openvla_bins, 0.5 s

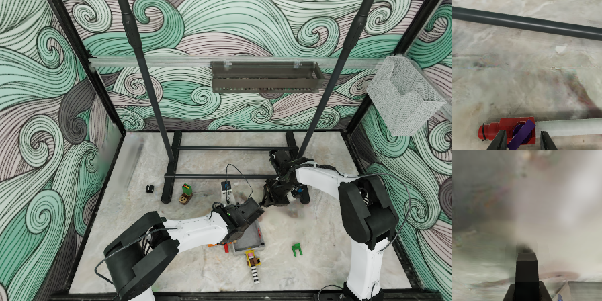R 158 205 880, -38 64 67, 21 77 -61, 14. L 5 209 822, -10 -9 99, 99 -14 9, 28. Camera 844, 1 -63 -78

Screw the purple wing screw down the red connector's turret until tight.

128 128 128 128 128 128 0 129 129 109 122 127 128 89
